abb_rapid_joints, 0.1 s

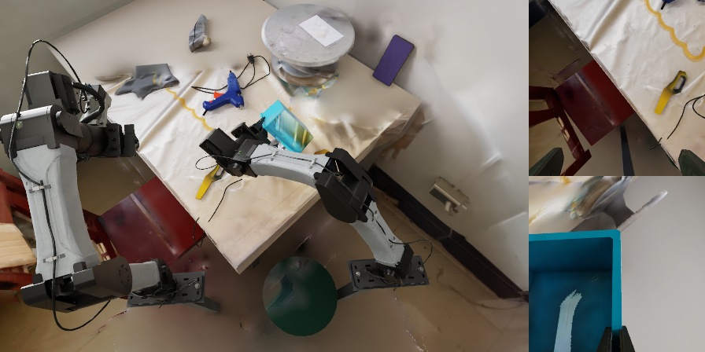R joints 56 132 107 -30 81 -86, 418 10 190, 87 -48 -12, 45 64 62, 7. L joints 12 77 100 -84 6 11, 279 354 316, 48 0 -88, -1 -100 -1, 92. Camera -121 28 870, 47 -1 -88, -7 -100 -2
T_ROB_R: MoveAbsJ [55.9,131.6,106.5,-30.4,81.3,-86.3], vmax, fine, tool0;
T_ROB_R: g_MoveTo 7.1;
T_ROB_L: MoveAbsJ [12.4,77.4,99.7,-83.9,5.6,11.3], vmax, fine, tool0;
T_ROB_L: g_MoveTo 92.1;

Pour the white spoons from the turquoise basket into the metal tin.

T_ROB_R: MoveAbsJ [56.7,132.3,109.9,-35.0,82.8,-85.9], vmax, fine, tool0;
T_ROB_R: g_MoveTo 0.0;
T_ROB_L: g_MoveTo 92.2;
